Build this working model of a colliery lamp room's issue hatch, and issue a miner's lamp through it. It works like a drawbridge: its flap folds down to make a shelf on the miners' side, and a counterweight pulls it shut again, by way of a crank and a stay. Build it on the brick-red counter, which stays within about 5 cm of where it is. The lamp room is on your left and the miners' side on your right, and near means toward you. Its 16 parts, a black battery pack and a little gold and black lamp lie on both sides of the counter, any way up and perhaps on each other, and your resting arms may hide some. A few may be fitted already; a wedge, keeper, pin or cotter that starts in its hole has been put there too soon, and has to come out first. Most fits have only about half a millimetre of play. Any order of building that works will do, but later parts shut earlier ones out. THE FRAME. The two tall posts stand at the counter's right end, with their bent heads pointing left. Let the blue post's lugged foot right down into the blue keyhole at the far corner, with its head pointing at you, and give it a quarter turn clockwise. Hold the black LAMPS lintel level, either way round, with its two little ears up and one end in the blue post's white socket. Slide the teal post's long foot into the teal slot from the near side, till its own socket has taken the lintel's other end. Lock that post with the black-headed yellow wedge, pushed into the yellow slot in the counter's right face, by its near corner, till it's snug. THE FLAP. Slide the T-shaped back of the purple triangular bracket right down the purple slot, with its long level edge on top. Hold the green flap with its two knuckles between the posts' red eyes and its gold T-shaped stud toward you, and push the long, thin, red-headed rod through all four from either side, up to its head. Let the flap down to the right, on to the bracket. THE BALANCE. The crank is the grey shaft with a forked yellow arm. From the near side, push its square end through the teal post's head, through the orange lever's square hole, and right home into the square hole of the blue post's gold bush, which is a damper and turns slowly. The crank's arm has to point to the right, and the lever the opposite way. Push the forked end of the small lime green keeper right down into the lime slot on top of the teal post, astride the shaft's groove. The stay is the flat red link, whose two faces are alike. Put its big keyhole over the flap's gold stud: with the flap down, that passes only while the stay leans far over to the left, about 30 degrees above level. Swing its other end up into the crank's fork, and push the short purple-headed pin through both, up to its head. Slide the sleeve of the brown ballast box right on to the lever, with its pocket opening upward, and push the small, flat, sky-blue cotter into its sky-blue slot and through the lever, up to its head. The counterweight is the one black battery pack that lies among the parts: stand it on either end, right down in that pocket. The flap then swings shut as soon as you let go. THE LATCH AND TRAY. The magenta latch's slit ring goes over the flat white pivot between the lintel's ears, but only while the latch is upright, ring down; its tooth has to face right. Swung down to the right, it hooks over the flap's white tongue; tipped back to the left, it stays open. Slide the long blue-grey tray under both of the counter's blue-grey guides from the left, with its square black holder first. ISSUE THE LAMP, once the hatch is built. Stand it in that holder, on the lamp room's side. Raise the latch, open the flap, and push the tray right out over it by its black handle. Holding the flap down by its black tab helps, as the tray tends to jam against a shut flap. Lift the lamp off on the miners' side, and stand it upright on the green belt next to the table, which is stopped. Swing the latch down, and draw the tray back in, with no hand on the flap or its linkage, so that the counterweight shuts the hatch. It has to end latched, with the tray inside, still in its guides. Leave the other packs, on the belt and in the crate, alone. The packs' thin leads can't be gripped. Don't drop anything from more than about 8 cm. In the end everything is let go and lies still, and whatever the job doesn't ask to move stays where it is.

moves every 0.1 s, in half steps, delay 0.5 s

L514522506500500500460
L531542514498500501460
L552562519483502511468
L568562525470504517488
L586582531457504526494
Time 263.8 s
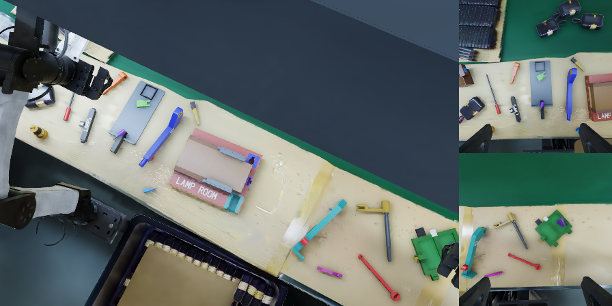C574 R616688251521589540588500453095 L426689351521589540588501452095

L595602522447504533500
L593618499446502535500
L584626486448500534500
L567626474459498526500
L558622472470496521500
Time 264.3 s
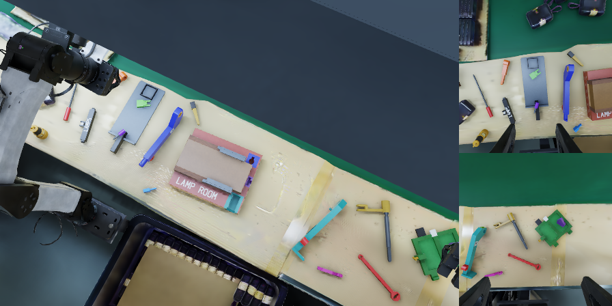C574 R616688251521589540588500453095 L437702354515596525585500447045

L545604474484494512500
L540596478492494506500
L531580482496492502500
L528570489500494500500
L524562490
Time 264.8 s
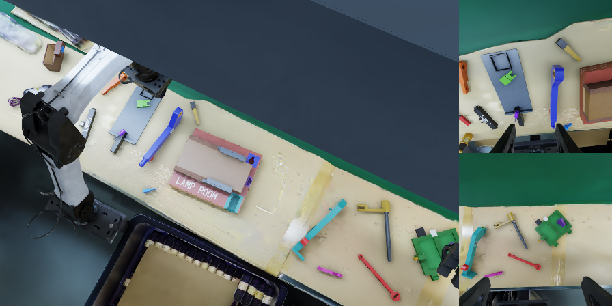C574 R616688251521589540588500453095 L456728354496600493581499442045

L522560489
L515544490
L508528494
L504514494
L500510491495496503500
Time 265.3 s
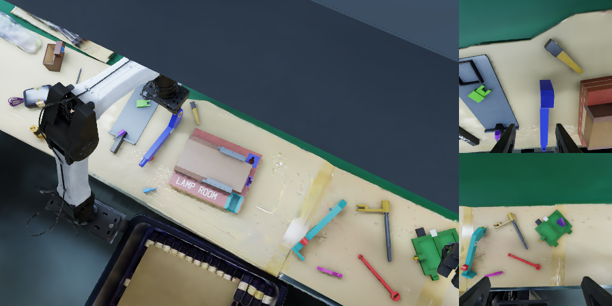C574 R616688251521589540588500453095 L462744351494599491582500442045

L497510488495496503500
L497510488493498504500
L497510488493498504500
L497508488495498503500
L496502491
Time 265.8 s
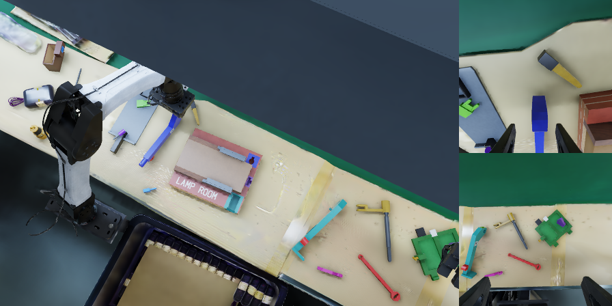C574 R616688251521589540588500453095 L464748351495600493582500443045

L496498493
L498496496
L499496498
hold
hold
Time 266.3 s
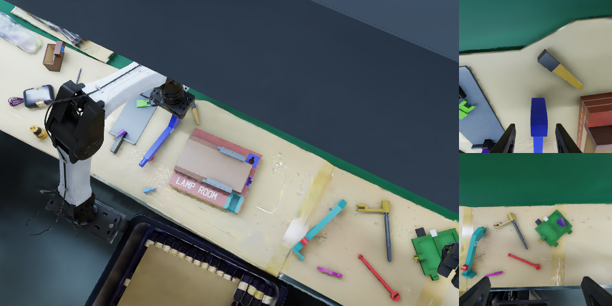C574 R616688251521589540588500453095 L464749350494599491583500444045

hold
hold
L502506499
L503516496
L502528495
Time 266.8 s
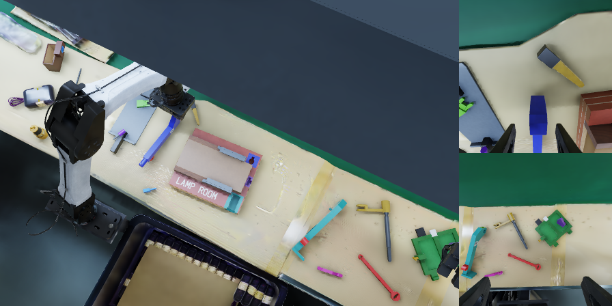C574 R616688251521589540588500453095 L463749349493599490583500444045

L504532498
L504532505
L506528508505500496500
L506528508
L506526508
L506522508
L505520506
L504518505
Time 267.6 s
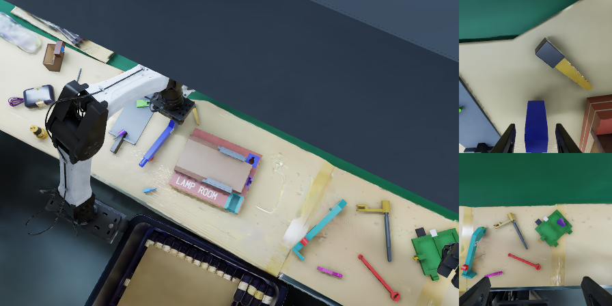C574 R616688251521589540588500453095 L463754347492599489583500444045

L502516504
L503514505
L502512504
L502512504
L502512504
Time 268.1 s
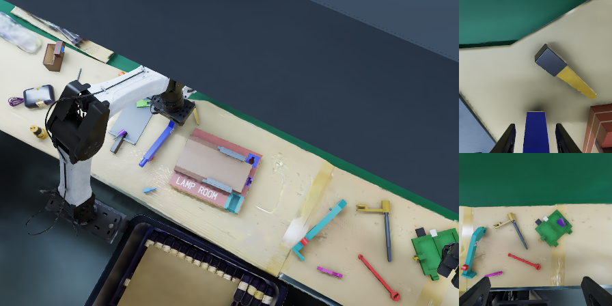C574 R616688251521589540588500453095 L463757347494599490583500444045

L501512502
L501508502
hold
hold
hold
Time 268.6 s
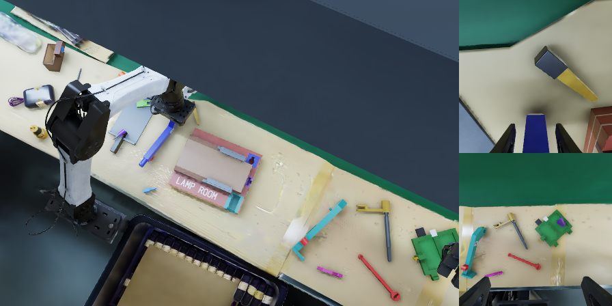C574 R616688251521589540588500453095 L463757348494599491583500444045

hold
hold
L500498500500500500460
L500498500500500500460
L500498500500500500476
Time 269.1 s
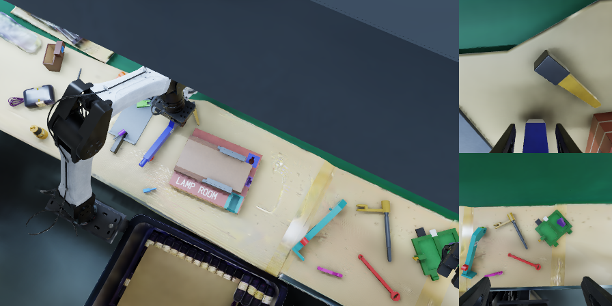C574 R616688251521589540588500453095 L463759348494599490583500444045

L500498500500500500485
L500498500500500500485
L500498500500500500485
hold
hold
hold
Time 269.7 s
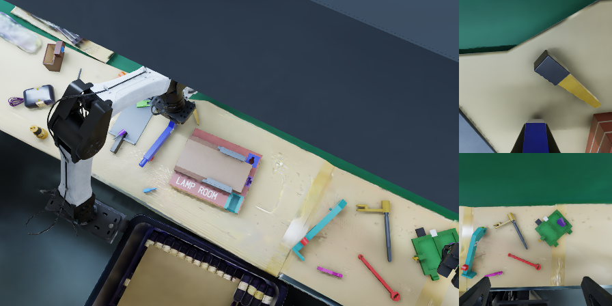C574 R616688251521589540588500453095 L463759348494599490583500444016

hold
R473500509507486501500 L500472500
R443500516516474501500 L500446500
R406504526529456504500 L500416500
R380498536539442503500 L501396497
R365500543549434505500 L504370489
R357506554554428505500 L504346480504500498490
R355516558554424507500 L518324469522498487490
R352518561556424506500 L527312456540496478490
R356522561559424507500 L541318442557494470490
R356524561561426506500 L555330449568490462490
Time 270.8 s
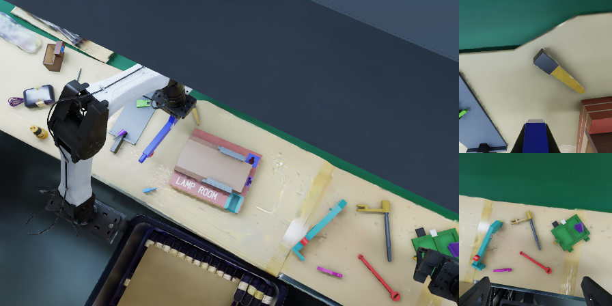C574 R600691253508584554597506476095 L465748349493599490583500444016

R372520556559434507500 L571358459576484459490
R383514553556440506500 L580382468578480455490
R406500548552452506500 L588408475579478452490
R418494542549458505500 L595416480582476449490
R433490535543466506500 L594420488582474444490
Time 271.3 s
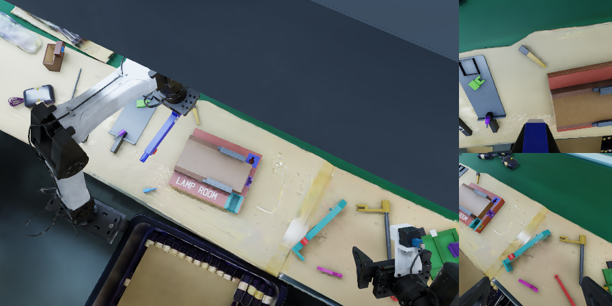C574 R571703260473567569596512525095 L473717340507599512581501442016

R441492529538470506500 L594418492582474440490
R460486522529478504500 L582422500577474438490
R474478515521484503500 L572422502570476439490
R485474510517490503500 L557422508559478442490
R487478504514492502500 L545424509551480449490
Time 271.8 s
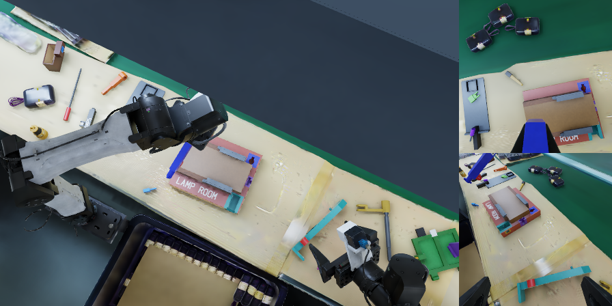C574 R553712266450551570583507555095 L490706326526582551582510443016

R487482502510492502500 L534432510541482456490
R488486499508492503500 L529444508535484463490
R490490498507494501500 L525454506532488469490
R493494499505496502500 L521464503529490473490
R496498497 L518466500526490476490
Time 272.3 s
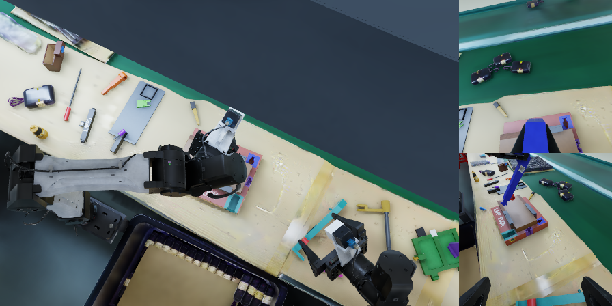C574 R549712269445544571580503561095 L504703322538552576586510450016

L516464501524490477490
L513464500523490478490
L512468501521492479490
L509470500519492480490
L509470500517492480490
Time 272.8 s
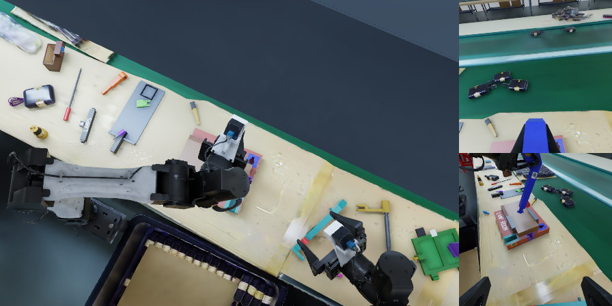C574 R547711269442541570577501563095 L508702321541536584588507454016

L506470499517492480490
L504470500515492481490
L502472499514492482490
L502472499514492482490
L500472500510492484490
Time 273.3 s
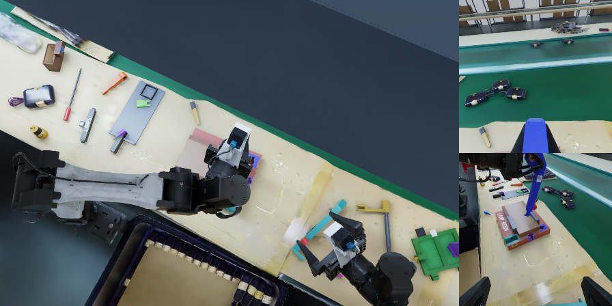C574 R547711268442540570577501564095 L511701320542526587589507455016

L498474501508494485490
L496474502506494486490
L495474503505494487490
L495476503504494489490
L495478503504494489490
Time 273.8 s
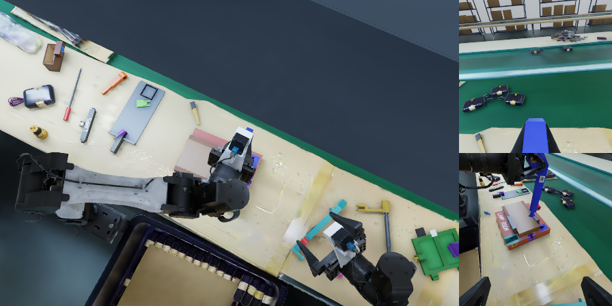C574 R547711268442540570577501564095 L513701320542519588589506456016

L496482500503496492490
L497488499502498495490
L497494499
hold
hold
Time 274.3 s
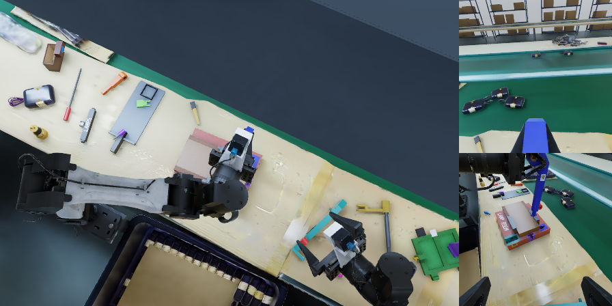C574 R547711268442540570577501564095 L513700320541516590590504458016

hold
hold
L502498499
L504500498503500496490
L505500497
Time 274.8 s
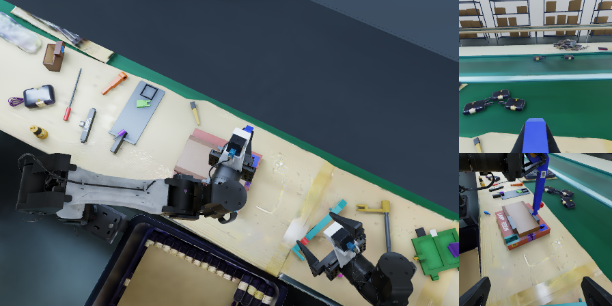C574 R547711268442540570577501564095 L512698320541514590591503459016

L505502497505500496490
L507502496505500497490
L507506496505500497490
L507506496505500497490
L510508497
L510512497504500500490
L510514497504500500490
L510518497
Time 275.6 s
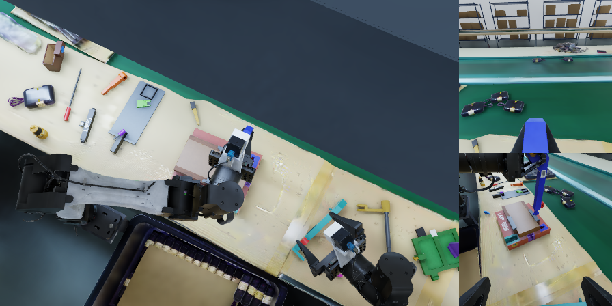C574 R547711268442540570577501564095 L512698320541511590591501459016

L512516497505500502490
L512516497
L512516497504500500490
L512516497
L512516497504500500490
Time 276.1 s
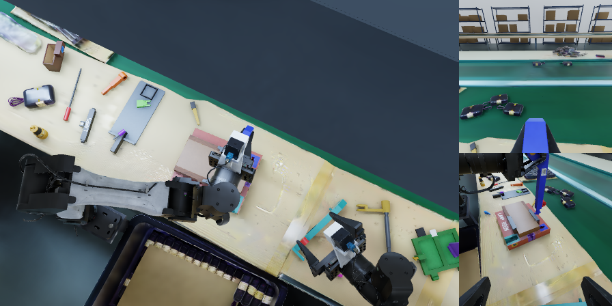C574 R547711268442540570577501564095 L513697319541508591591500459016

L512516497
L512518497
L512518497504500500490
L512518497
L513520496
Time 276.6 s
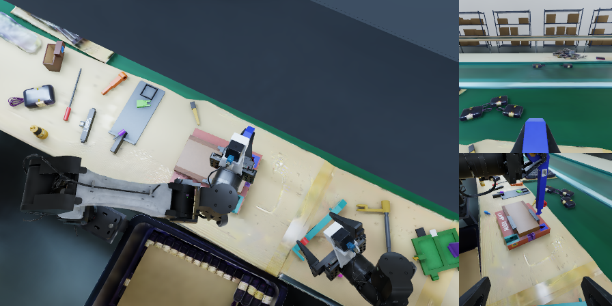C574 R547711268442540570577501563095 L513697319541505591591500459016

L513518496504502503490
L513516494
L513518494503502501490
L515522495
L515524495504502503490
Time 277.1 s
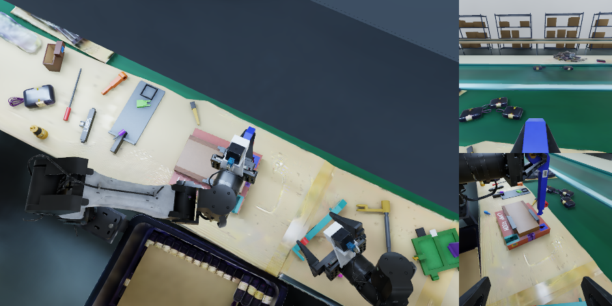C574 R547711268442540570577501563095 L514698319540503592592500460016

L517532494
L520538490
L520544490
L518548491
L513552496
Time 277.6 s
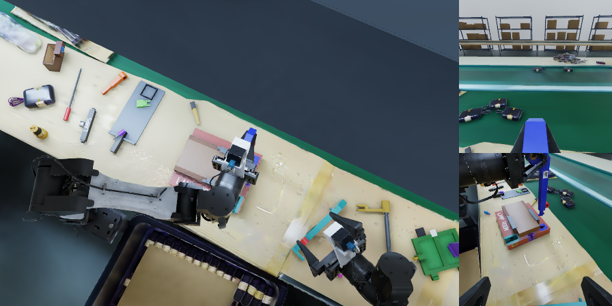C574 R547711268442540570577501563095 L514698318539501592592499461016

L512556497
L512544497
L510530497
L509516496
L509512496
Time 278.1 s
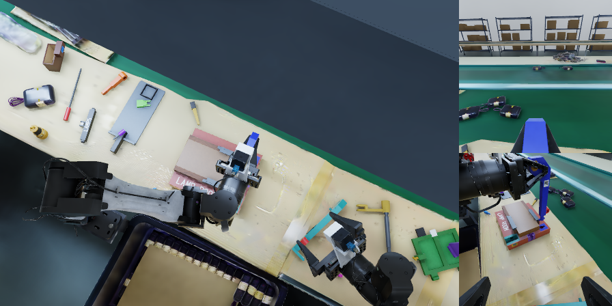C574 R547711268442540570577501563095 L516704317539500592592501461016

L509514496
L510516497
L508516498
L508512498
L505504497
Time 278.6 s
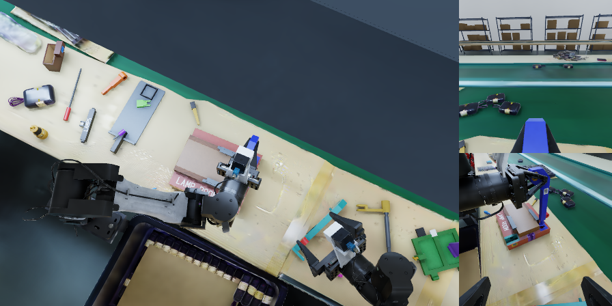C574 R547711268442540570577501563095 L516708317539500592592500461016

hold
hold
hold
L501504497501502497490
L499508494
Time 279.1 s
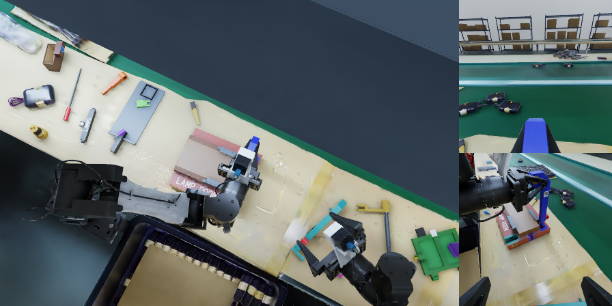C574 R547711268442540570577501563095 L517710317539500592592502461016

L498508496
L498506496
hold
hold
hold
hold
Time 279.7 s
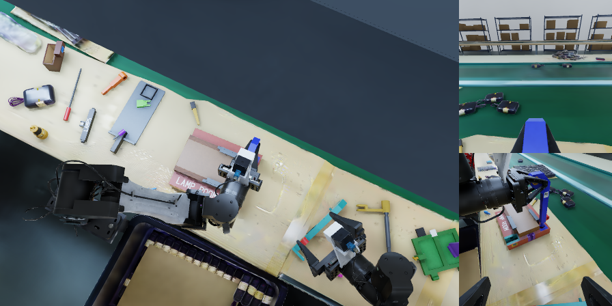C574 R547711268442540570577501563095 L517710316540500591591501460016

L498504501
L498506501
L498506501
L498504501
L500504500
hold
L500504500
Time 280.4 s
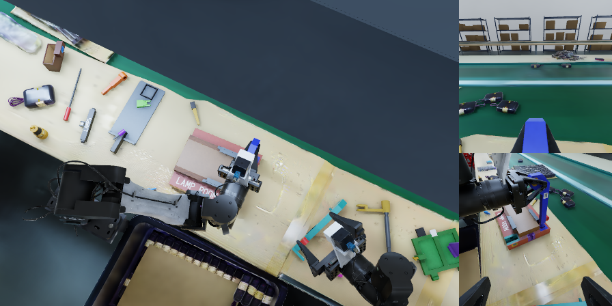C574 R547711268442541570577501563095 L517711316541499591591500459016

L498504501
L500504500
L500506500
L500508500
L500508500
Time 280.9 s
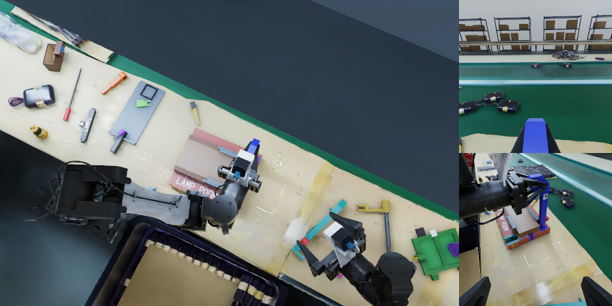C574 R547711268442541570577501563095 L517711316541500591591501459016

L498506501
hold
hold
hold
hold
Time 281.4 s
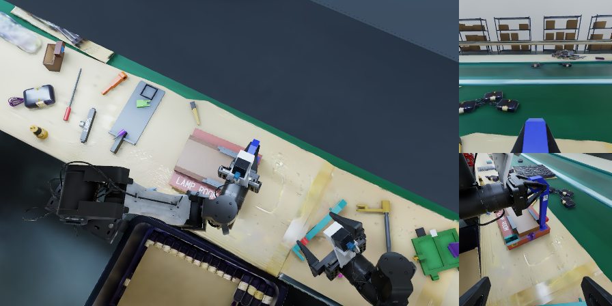C574 R547711268442541570577501563095 L517712316541500591591501459016

L499508503
L500516504
L502516504
L502516504
L500514504
L500512504
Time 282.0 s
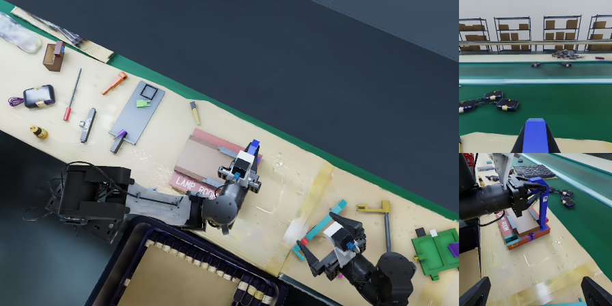C574 R547711268442541570577501563095 L517713316541500591591500459016

L500514504
L500514504499500503490
L500514504
L500514504
L500514504
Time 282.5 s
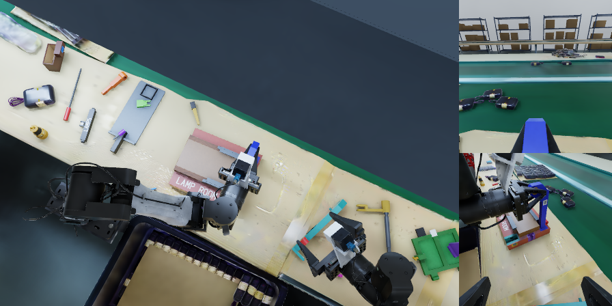C574 R547711268442541570577501563095 L517716316541500591591501459016

L500512504
L499512503
L501514502
L501512502
L501512502
L501512502
L501512502
L501512502
L500508500501510502490
L500506500500518500490
L502502499501528502490
L506500499501534502490
L508500498502534504490
L508500498502534504490
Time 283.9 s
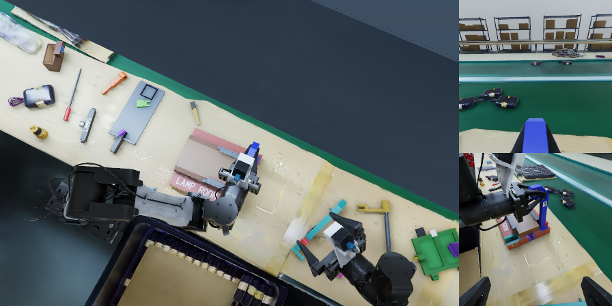C574 R547711268442541570577501563095 L517717316541499591591500459016

L508500498502534504490
L508500498502536504490
L508500498502536504490
L508500498502536504490
L508500498502536504490
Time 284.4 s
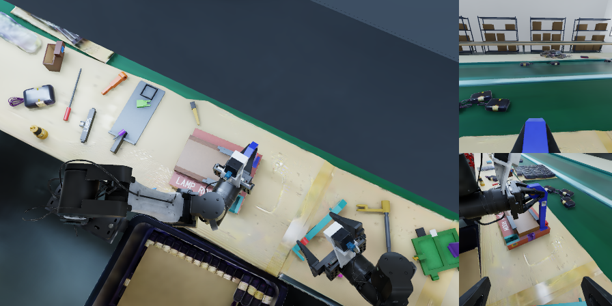C574 R547711268442541570577501563095 L516717316555499584584499445016

L508500498502536504490
L508500498502536504490
L508500498502536504490
L505500497502536504490
L505500497502536504490
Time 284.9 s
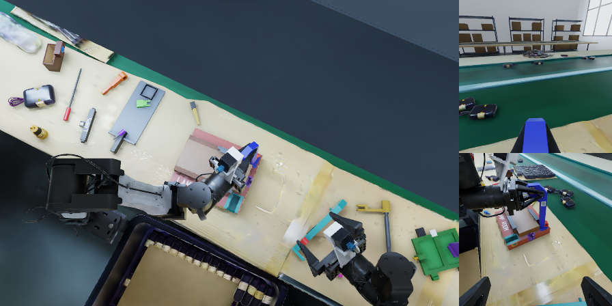C574 R547711268442541570577501563095 L516717316570498571571500429016

L505500496502534504490
L505500496502534504490
L502502495502534504490
L502502495502534504490
L501502493503534505490
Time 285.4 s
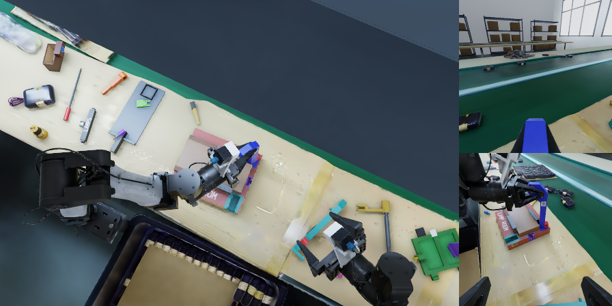C574 R547711268442541570577501563095 L517717316584498555555500416016

L503502492503534505490
L503502492503534505490
L501502493503534505490
L501502493503534505490
L501502493503534505490
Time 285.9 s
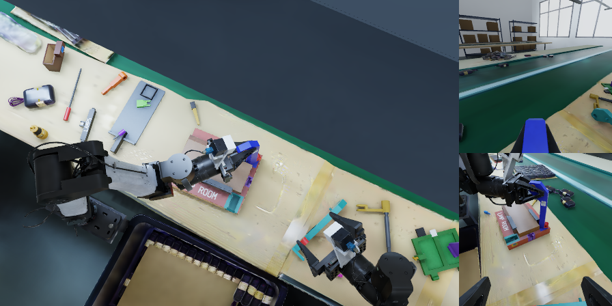C574 R547711268442541570577501563095 L517717317593497537537499407016

L501502493503534505490
L501502493503534505490
L501502493502534504490
L501502493504534503490
L501502493504534503490
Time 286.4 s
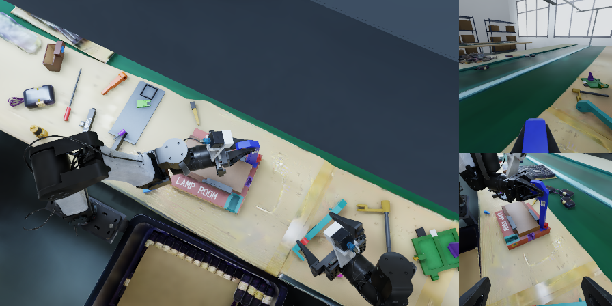C574 R547711268442541570577501563095 L517717316598498518518499402016

L501502493504534503490
L501502493504534503490
L501502493504534503490
L501502493504534505490
L502502495504534503490
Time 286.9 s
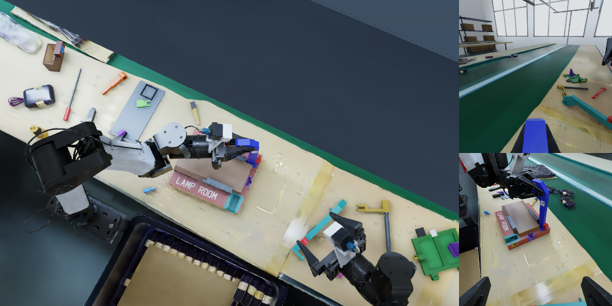C574 R547711268442541570577501563095 L516717316600498498498499400016

L502502495504534503490
L499502494504534503490
L499502494504532503490
L500502496504532503490
L500502496504524503490
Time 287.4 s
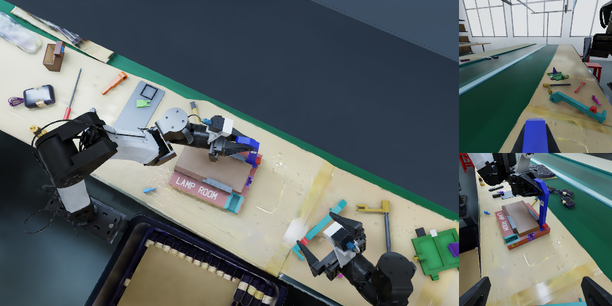C574 R547711268442541570577501563095 L517717316598498478478500402016

L500502496501516502490
L498502496501508502490
L498500496
L498500496
L498502496
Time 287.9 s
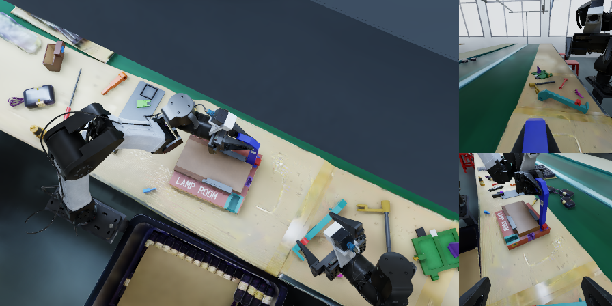C574 R547711268442541570577501563095 L517717316591498460460500409016

L498500496
L498500496
L497502495
L497500495
L497500495
L498502496
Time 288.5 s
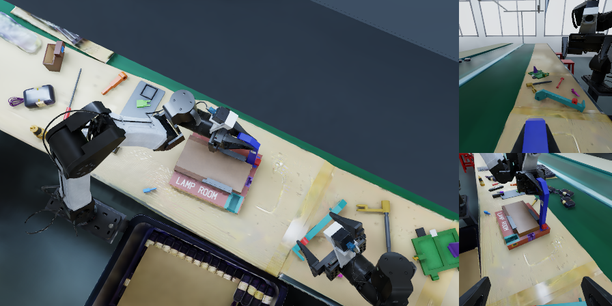C574 R547711268442541570577501563095 L517717316591499458458500409016

R503508501487512502500 L501500497500502500516
R504516500477524502500 L502498499500500500516
R507526501462538503460 L503498501499500498514
R512526503453548503460 L508482512505490491500
R521526506446560504467 L500472522509488487500
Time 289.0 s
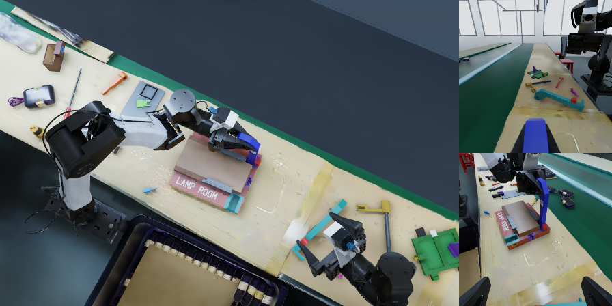C574 R547711268442541570577501563095 L517717316591499458458500409016

R525534506442566504488 L490468529509486487500
R530546501437570504493 L475468535509486487500
R531550500436572505500 L463468538509484487500
R532552498437572504500 L461462535513484485500
R529550495437572504500 L462448532516484483500
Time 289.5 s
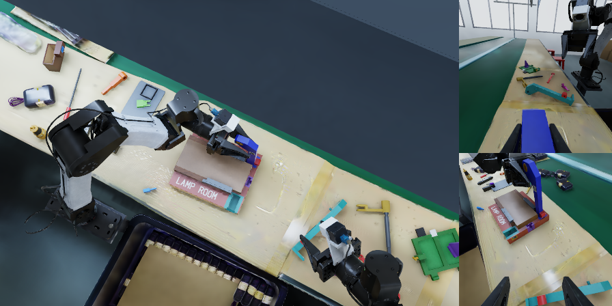C574 R547715268453555569587514548050 L515721314587502451452493413031

R527550491439570503500 L474436524520484481500
R523552489438570501500 L480432519520484481500
R522554487438568501500 L486438513519484484500
R521554483438568501500 L486446513518482487500
R520552481443562501500 L488448517518482487500
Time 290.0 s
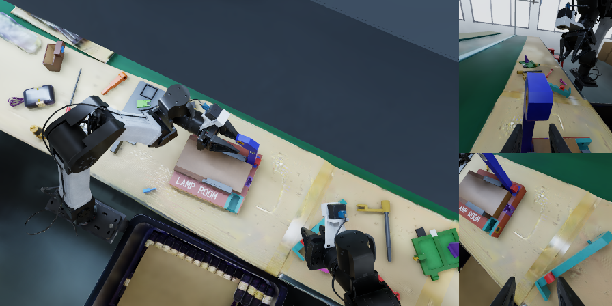C574 R549725269476580555596526504044 L507725318588504452453488413031

R520548481446558499500 L489448519520482486500
R517542480451552500500 L489450519519480489500
R514536482456546501500 L488452517519480489500
R508534480459542502500 L486450516519480489500
R508532480461540501500 L483450520520480490500
